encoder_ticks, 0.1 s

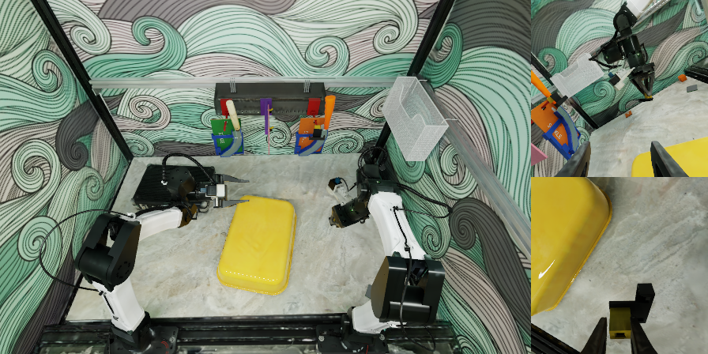R joints -7 87 74 -65 -19 -29, 312 -286 166, 23 31 -92, 42 -89 -19, 18. L joints -20 105 61 54 71 27, 353 6 269, -3 -100 7, -82 -2 -58, 52. Camera -126 -55 908, 64 0 -77, -1 -100 0
1967,3034,2891,1303,1827,1722,18,1823,3244,2744,2666,2857,2352,52

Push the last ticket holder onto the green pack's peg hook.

2035,3046,2976,1279,1631,1806,0,1824,3247,2748,2638,2884,2380,52
